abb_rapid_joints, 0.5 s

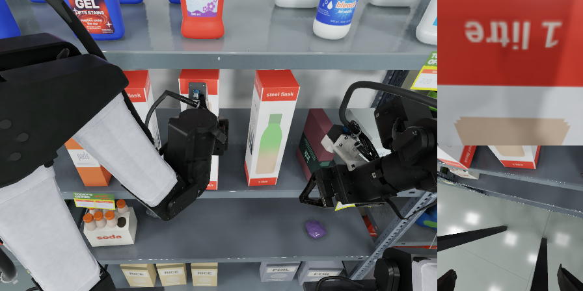R joints -4 52 27 -46 -24 -10, 184 -172 -227, 34 40 -85, 24 -91 -33, 91. L joints -41 94 21 62 -36 -6, 350 62 -163, 99 -7 -14, -7 -100 0, 70. Camera -127 48 200, 73 -4 -68, -4 -100 2
T_ROB_R: MoveAbsJ [-3.9,51.5,27.5,-46.4,-24.4,-9.6], vmax, fine, tool0;
T_ROB_R: g_MoveTo 91.1;
T_ROB_L: MoveAbsJ [-41.0,93.7,21.4,61.9,-36.3,-6.1], vmax, fine, tool0;
T_ROB_L: g_MoveTo 70.3;

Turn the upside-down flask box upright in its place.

T_ROB_R: MoveAbsJ [41.7,25.8,17.9,-34.0,0.8,43.3], vmax, fine, tool0;
T_ROB_R: g_MoveTo 91.8;
T_ROB_L: MoveAbsJ [-43.2,68.4,21.4,25.6,-25.1,-45.7], vmax, fine, tool0;
T_ROB_L: g_MoveTo 56.4;
